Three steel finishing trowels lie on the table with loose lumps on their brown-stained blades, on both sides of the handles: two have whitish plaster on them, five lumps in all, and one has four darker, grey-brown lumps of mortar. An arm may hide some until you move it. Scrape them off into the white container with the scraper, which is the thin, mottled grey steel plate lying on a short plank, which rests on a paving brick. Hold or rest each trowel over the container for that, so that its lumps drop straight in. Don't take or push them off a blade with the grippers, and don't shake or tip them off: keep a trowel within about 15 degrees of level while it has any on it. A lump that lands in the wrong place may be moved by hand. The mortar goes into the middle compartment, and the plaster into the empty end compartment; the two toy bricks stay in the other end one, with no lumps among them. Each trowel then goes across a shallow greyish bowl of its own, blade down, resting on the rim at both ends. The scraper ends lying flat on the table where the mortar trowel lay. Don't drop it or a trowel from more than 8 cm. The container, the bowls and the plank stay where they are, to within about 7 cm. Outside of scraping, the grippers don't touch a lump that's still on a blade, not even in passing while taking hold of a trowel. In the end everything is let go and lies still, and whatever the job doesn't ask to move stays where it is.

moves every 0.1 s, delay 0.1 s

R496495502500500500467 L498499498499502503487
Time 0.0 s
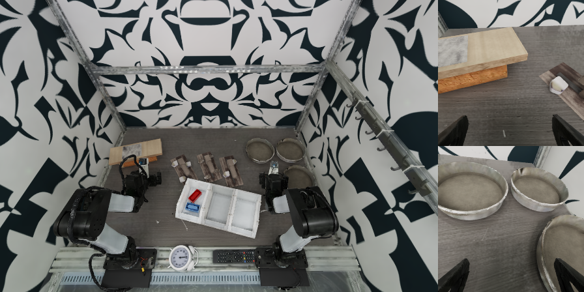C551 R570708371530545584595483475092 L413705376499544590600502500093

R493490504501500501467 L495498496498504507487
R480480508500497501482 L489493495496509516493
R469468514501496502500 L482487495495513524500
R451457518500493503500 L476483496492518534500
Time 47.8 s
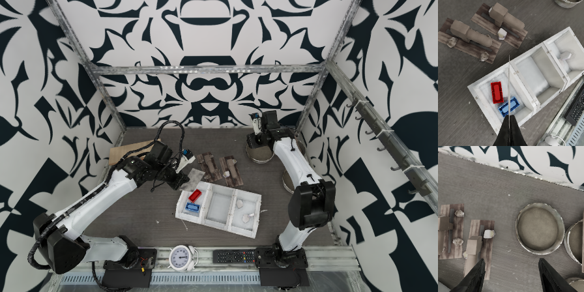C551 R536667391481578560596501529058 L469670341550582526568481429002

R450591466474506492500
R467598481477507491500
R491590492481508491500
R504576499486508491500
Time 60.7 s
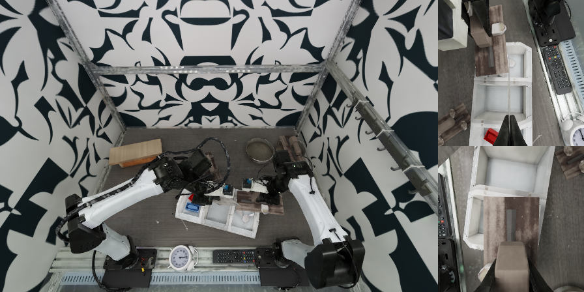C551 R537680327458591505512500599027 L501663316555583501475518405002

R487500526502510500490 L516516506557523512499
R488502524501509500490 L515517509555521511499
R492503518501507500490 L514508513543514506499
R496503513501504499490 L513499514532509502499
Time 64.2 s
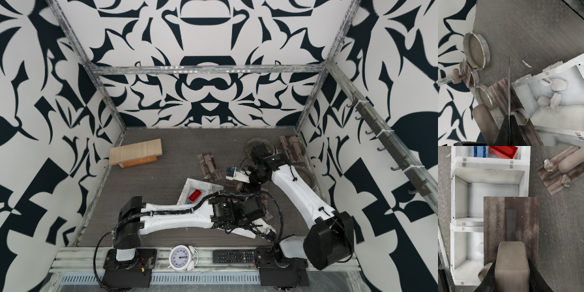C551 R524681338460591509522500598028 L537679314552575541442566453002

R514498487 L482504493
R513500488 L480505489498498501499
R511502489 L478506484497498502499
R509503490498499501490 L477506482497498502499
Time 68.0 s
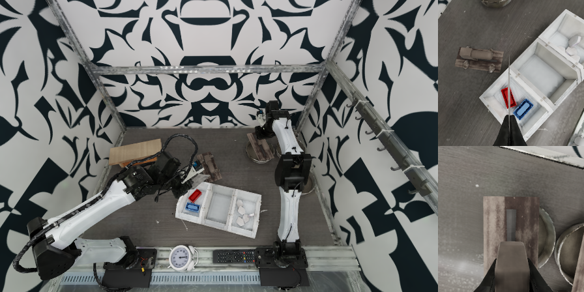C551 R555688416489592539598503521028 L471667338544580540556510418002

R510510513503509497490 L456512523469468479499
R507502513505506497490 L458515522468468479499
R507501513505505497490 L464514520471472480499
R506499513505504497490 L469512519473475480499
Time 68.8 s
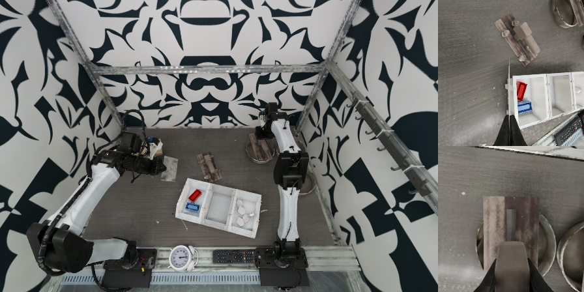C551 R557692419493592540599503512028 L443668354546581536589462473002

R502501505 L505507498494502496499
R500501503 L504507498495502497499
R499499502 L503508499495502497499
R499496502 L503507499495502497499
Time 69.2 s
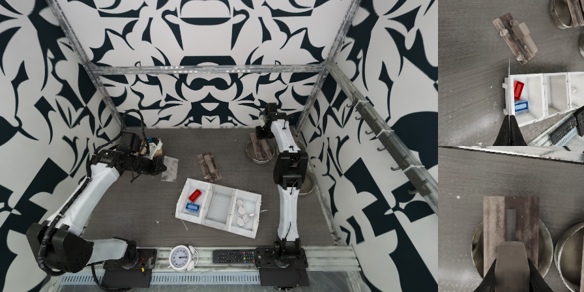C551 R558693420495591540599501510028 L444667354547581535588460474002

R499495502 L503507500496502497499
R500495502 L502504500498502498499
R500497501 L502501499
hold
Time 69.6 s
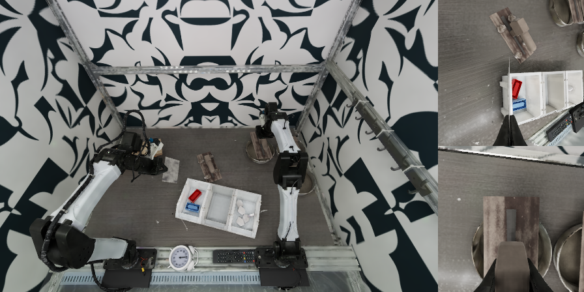C551 R558692421495591542599501510028 L444669354549581532587457475002

R499502498
R499502498
R499502498
R500502498
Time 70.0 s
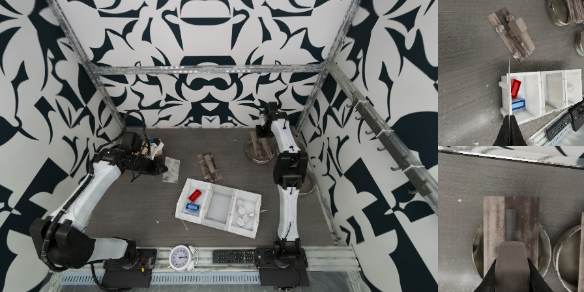C551 R558692421495591542599501510028 L445669354550581531586457474002

R500502498
R500502498
R500502498
R500502498
R500496496501500499490
R500490494502500499490
R501498494
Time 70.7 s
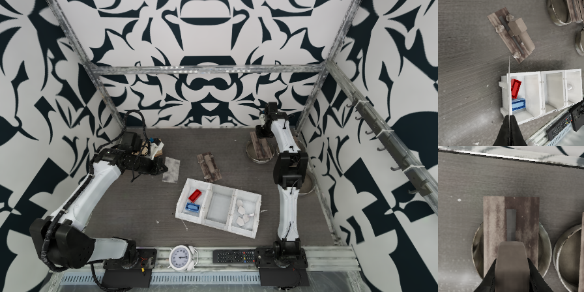C551 R558693421495591541599501510028 L445669354550581531586457474002

R502498498504500499490
R502495502507500499490
R502491505508500499490
R502487505508500499490
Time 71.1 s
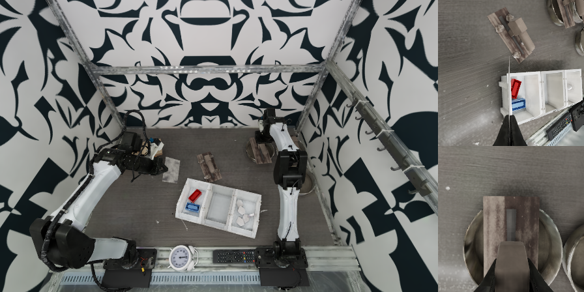C551 R558701419495593537599501510028 L445669354550581531586457474002

R501487504506500500490
R501487501505500500532
R501486499504500500532
R501486499504500500527
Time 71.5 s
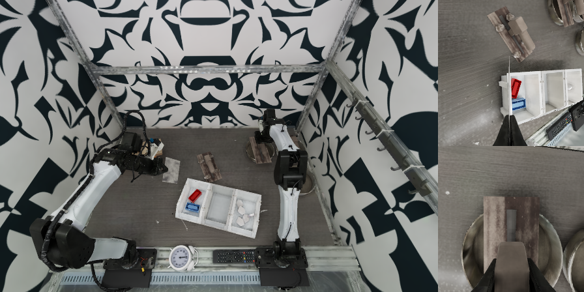C551 R558701420495591541599501510044 L445669353550581531586457474002

R501487498
R501488496
R501490497
R501494498
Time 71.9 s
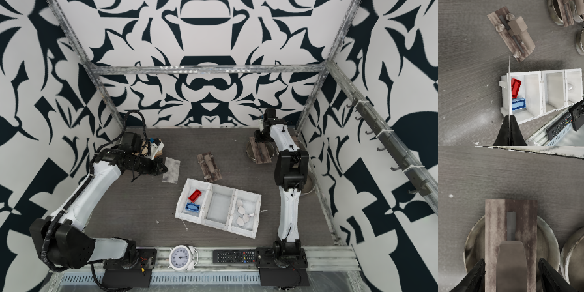C551 R558699420495590543599501510058 L445669353550581531586457474002

R501499494498500499500
R501503490496500499500
R501485489497500500500
R502467487499500500500
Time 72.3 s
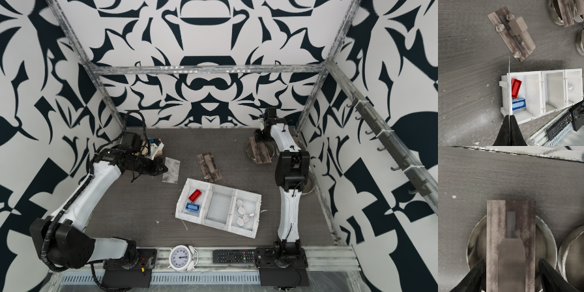C551 R558697419495590544599501510058 L445669353550581531586457474002

R489449482500498500500
R476437478501496500500
R450449466499494499500
R427469456495491499500
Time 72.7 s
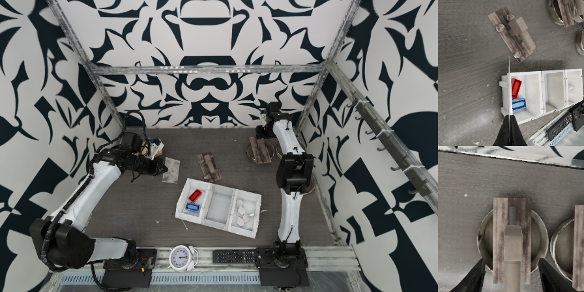C551 R556683415495589545599500512058 L445669353550581531586457474002

R407489451494490499500
R402502453494490500500
R406513456494493499500
R410515459496494499500
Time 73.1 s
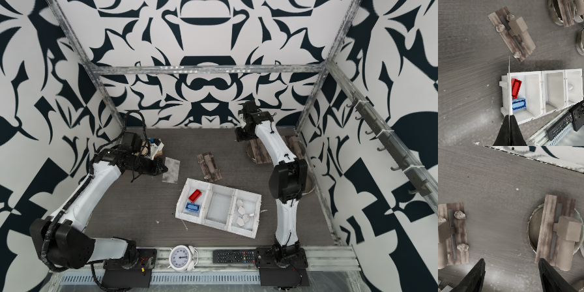C551 R525675402487589543596501527058 L445669353550581531586457474002

R415534461495495497500
R417551465494496496500
R434558482496498497500
R449563499497501497500
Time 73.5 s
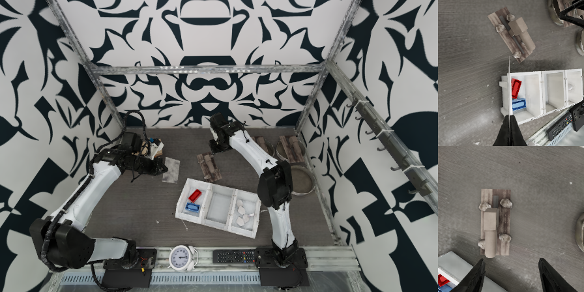C551 R495681387482591538592502539058 L445669353550581531586457474002

R473559511498503497500
R490549516499505497500
R497532513500504498500
R499522509500503498500
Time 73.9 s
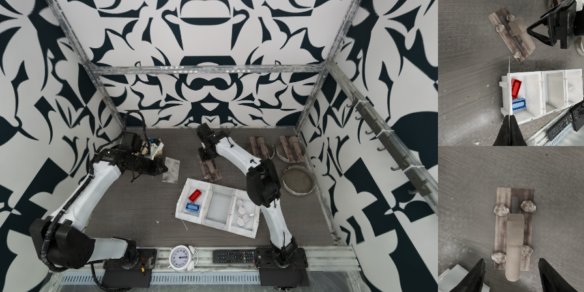C551 R485693388482591537592502539058 L445669353550581531586457474002

R501521506498502497500
R502523504497502496500
R502523503497502496500
R502523503497502496500
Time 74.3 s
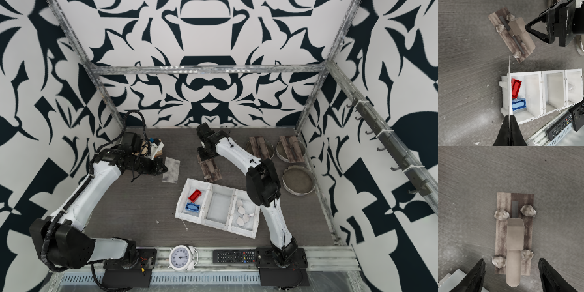C551 R484693389482590539592502539058 L445669353550581531586457474002

R502519502498502497500
R501509502
R500500502
R499497502
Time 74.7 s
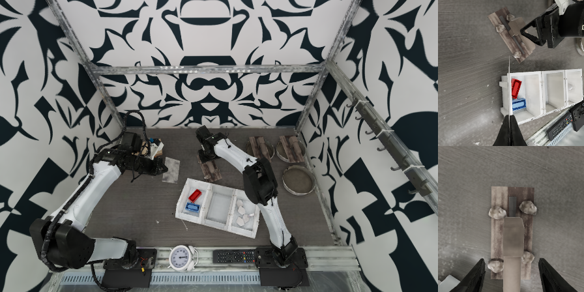C551 R485699389486592536593500537058 L445669353550581531586457474002

R499498501
R499498500
R499498500
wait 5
R500501502
R499504504
R498515509500501500500
R497525513
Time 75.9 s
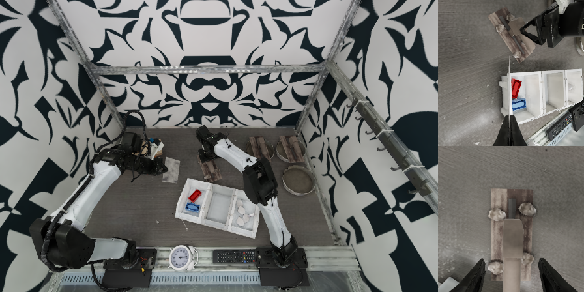C551 R485699390485592537593500537058 L445669353550581531586457474002

R496534514
R497536512
R496527509
R496517507
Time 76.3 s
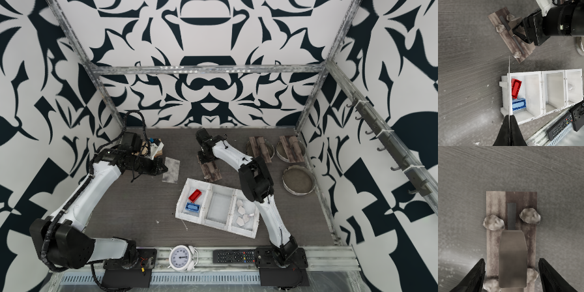C551 R484708393486592537593500536058 L445669353550581531586457474002

R498510505
R499507503
R500506502
R501507501
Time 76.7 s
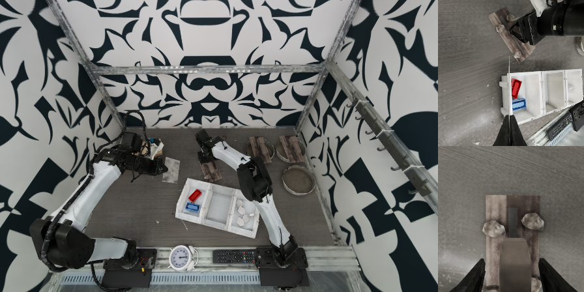C551 R483709394485591538593500536058 L445669353550581531586457474002

R501507501
R501506500
R501504500
hold
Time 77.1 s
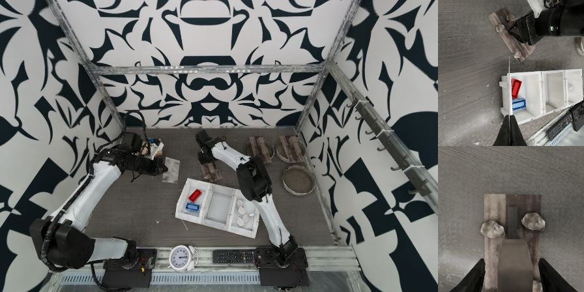C551 R483711394486592537593500536058 L445669353550581531586457474002

hold
hold
R500498501500501500460 L499501500499499501499
R500497501500501501460
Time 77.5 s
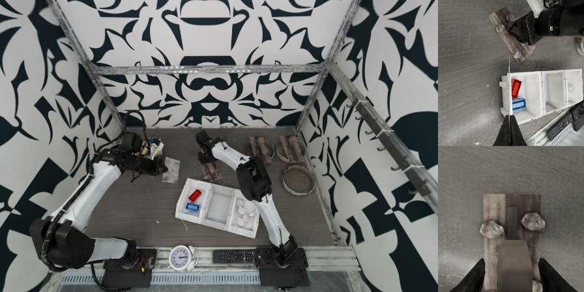C551 R483711395486592537593500536049 L445669354550581531586457474002

R500498501500501501460
R500498500499501500473
R500498500499501500473
R500498500499501500473
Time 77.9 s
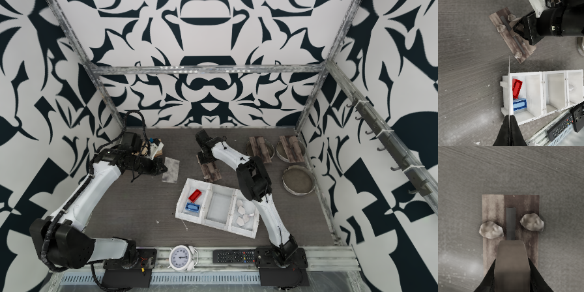C551 R483711395486592537594500535028 L444669354549581532587458474002

R501478499501501502490
R501458499503501503490
R502445497503501503490
R502433496504500504490
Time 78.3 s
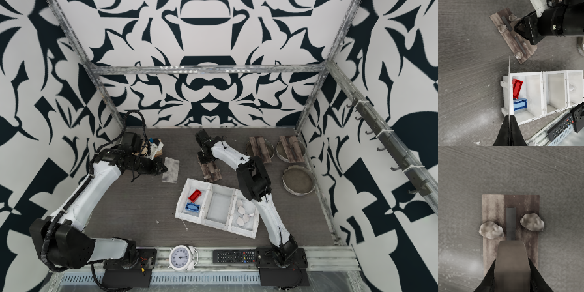C551 R484710394487592536594499535028 L444669354549581532587458475002

R501417493505498505490
R501406488505496506490
R501398475505490506490
R502397463506485506490
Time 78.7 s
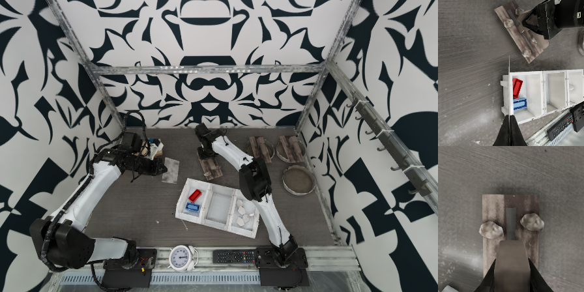C551 R484698393487593535593500536028 L444670353549582531587458475002

R507411445505476504490
R510426434504469503490
R511445422503461502490
R509457417503456502490
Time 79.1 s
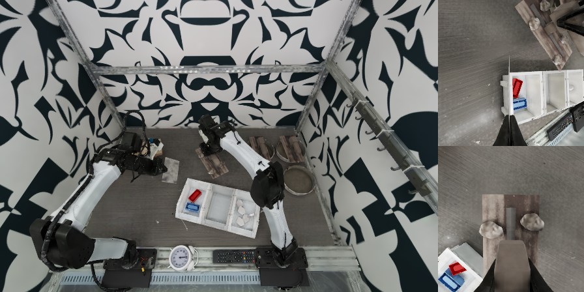C551 R489677380479592533585501552028 L444669353549582531587458475002

R508469416504453503490
R507474416505452504490
R508481414504451505490 L502500498499501500499
R508486414503450505490 L505501495497502500499
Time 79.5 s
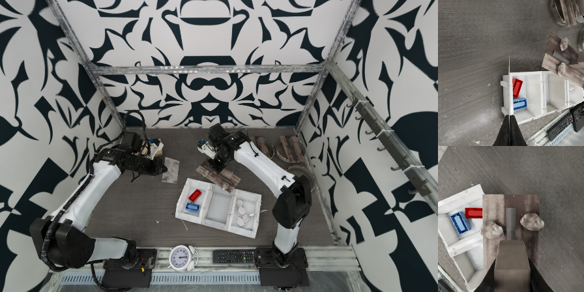C551 R495672355470593520557501582028 L444669354549582531587458475002

R509494413502450505490 L516501490493509499499
R510501413501450505490 L527502484489515498499
R508510423501454505490 L548503473481525494499
R506515433502458505490 L563504462473532491499
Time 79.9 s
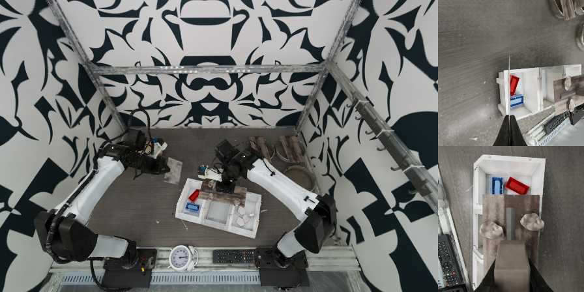C551 R499673331464593505516501599028 L449669353550583522585456472002

R503520453501469504490 L567504456469534490499
R501522468500478504490 L563503452468533490499
R496513484501487505490 L544499459474524491499
R493504491502492507490 L529495467480516492499
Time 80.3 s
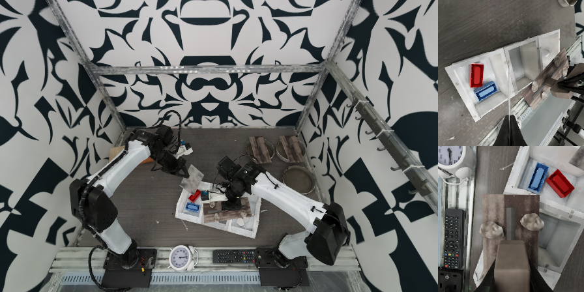C551 R503682318466594494488502599028 L470672345556581483571442459002

R491495493502494508490 L513492476486509494499
R492493492501495507490 L506492482490505495499
R495493490500495506490 L503495485493503496499
R496493489499495505490 L502498486493502497499
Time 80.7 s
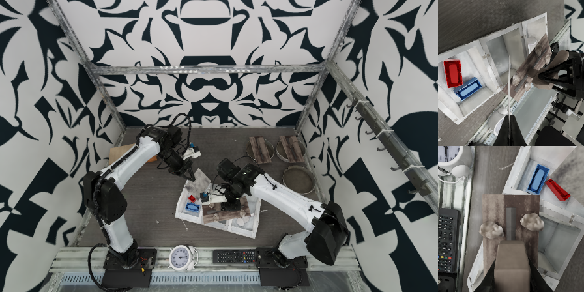C551 R502683319465593495486500599028 L474671341557576470565436459002

R497493488499496505490 L502498488494502498499
R497493488499496505490 L502499488494502498499
R497494489499497504490 L502500489495502498499
R498496493499498503490 L501501492496501499499
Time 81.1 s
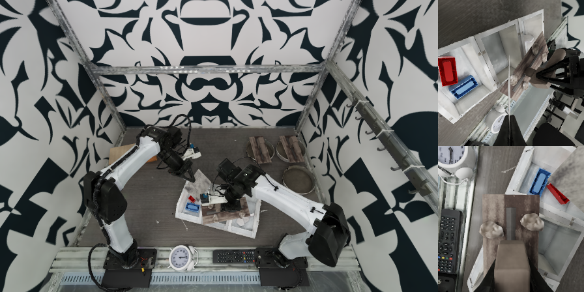C551 R501682317463593495484499599027 L475670340558575468563433460002

R499499496 L500502495
L499502497
L500502499
L500502500
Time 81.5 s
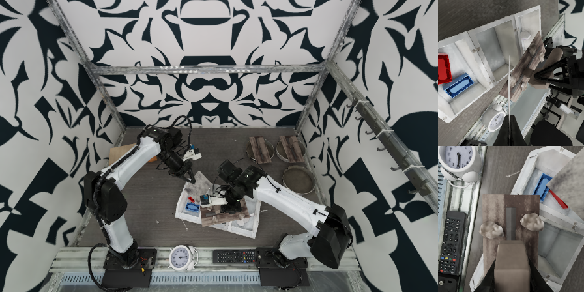C551 R501682315461592493482500598027 L475670338559573465562432462002

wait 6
R496498505501502500490 L506501504
R492497510501503499490 L512502507501499500499
R485497508501503499490 L528502510
R478497507502503500490 L541498514503500499499
R472498505502502500490 L550496516504501501499
